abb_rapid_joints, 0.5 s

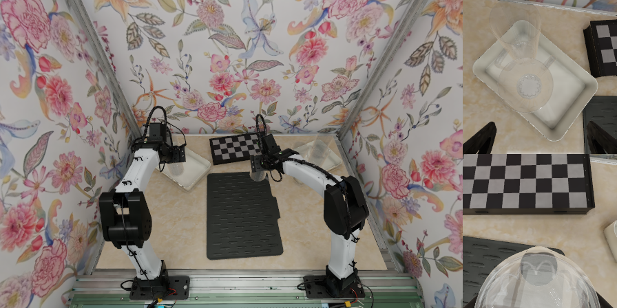R joints 29 114 91 -32 9 16, 462 -79 129, 57 13 -81, 19 -98 -3, 73. L joints 1 103 88 -42 3 -5, 461 306 175, 54 -3 -84, 8 -99 9, 91. Camera -121 59 901, 64 -1 -77, -1 -100 0
T_ROB_R: MoveAbsJ [28.8,114.0,91.1,-32.1,9.3,15.5], vmax, fine, tool0;
T_ROB_R: g_MoveTo 72.9;
T_ROB_L: MoveAbsJ [1.3,102.9,87.8,-42.3,2.8,-5.4], vmax, fine, tool0;
T_ROB_L: g_MoveTo 91.0;

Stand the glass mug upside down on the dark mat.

T_ROB_R: MoveAbsJ [28.7,114.7,87.9,-30.5,9.8,15.0], vmax, fine, tool0;
T_ROB_R: g_MoveTo 31.5;
T_ROB_L: MoveAbsJ [1.7,103.9,88.3,-41.3,-1.6,-2.7], vmax, fine, tool0;
T_ROB_L: g_MoveTo 91.9;
